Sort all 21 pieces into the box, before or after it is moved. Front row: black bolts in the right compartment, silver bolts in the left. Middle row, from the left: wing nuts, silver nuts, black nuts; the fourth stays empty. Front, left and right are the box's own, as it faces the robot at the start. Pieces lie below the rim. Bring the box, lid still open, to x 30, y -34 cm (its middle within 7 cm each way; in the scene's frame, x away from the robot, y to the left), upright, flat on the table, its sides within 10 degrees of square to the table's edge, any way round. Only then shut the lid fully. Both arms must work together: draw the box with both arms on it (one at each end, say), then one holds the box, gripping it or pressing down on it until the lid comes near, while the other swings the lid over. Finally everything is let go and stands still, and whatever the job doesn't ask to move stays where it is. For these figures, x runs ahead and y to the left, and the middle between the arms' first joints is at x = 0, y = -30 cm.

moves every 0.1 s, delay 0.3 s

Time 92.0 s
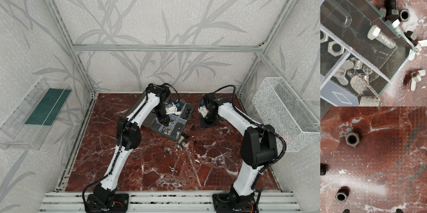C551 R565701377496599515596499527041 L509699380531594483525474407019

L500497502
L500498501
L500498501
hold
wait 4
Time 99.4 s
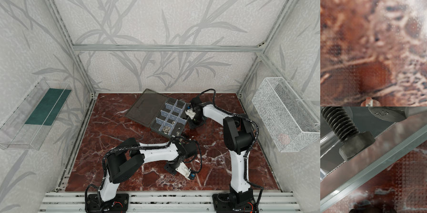C551 R553723391493599515590500543025 L517719323500600501445500416018

R501501496498500499489 L474467571502428500490
R501501496 L475489571501425500490
R501501496 L476500570501425499490
R501501496 L480500571503426496490
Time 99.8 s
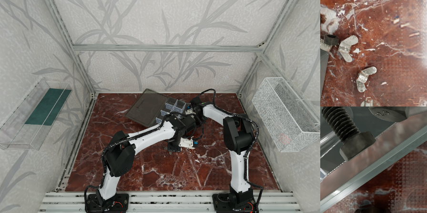C551 R553723391493599515590500543020 L517698347505600508497509400018

R501501497 L483498561504436496490
R501501498 L485498551503445496490
R501501498 L489504530501463499490
R501501498 L492510514499478502490
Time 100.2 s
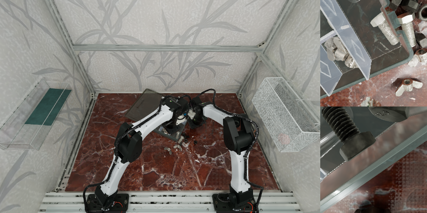C551 R553723391493599515590500543020 L512698371500599512564509424018

R501501498 L492508501498488503490
R501501498 L494502499499494502490
R501501498 L496496501501496501490
L496495501501497501490
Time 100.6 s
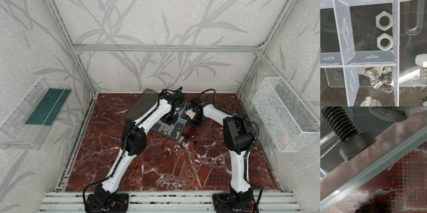C551 R553723391493599515590500543020 L510701383497599513587508452018

L496495501
L497495502
L497495502
L498496502
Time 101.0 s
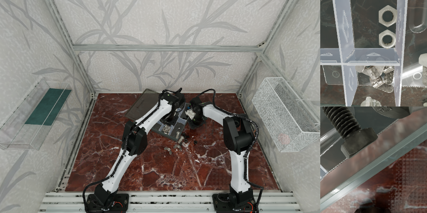C551 R553723390493599514590500543020 L509702382496599511588509454018

hold
hold
hold
hold
